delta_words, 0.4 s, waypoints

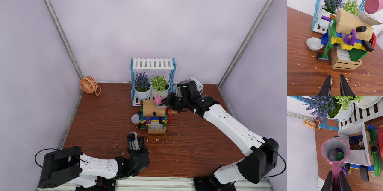R 107 621 463, -60 64 48, 69 72 -9, 12. L -16 763 317, 21 27 94, 92 -37 -10, 16. Camera 882, 0 77 63, 100 0 0

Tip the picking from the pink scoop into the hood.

R left 2 away 3 tipnear 13 ccw 3 tipleft 15 close 12 L right 0 close 1
